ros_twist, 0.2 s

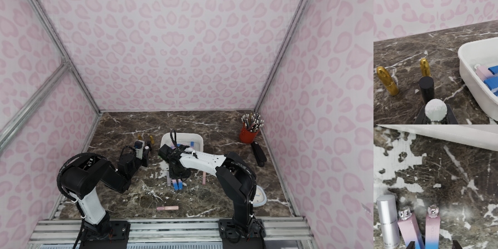R 230 -30 57, 9 1 -100, 10 -100 0, 40. L 376 159 75, 90 -33 -28, -34 -94 -1, 20. Camera -115 -56 885, 64 -1 -77, -1 -100 1

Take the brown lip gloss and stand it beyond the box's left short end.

right_twist: {linear: {x: 0.001, y: 0.001, z: -0.002}, angular: {x: 0.00, y: 0.01, z: 0.01}}
right_gripper: {position: 0.041}
left_twist: {linear: {x: -0.003, y: 0.000, z: 0.001}, angular: {x: 0.00, y: 0.00, z: 0.00}}
left_gripper: {position: 0.000}
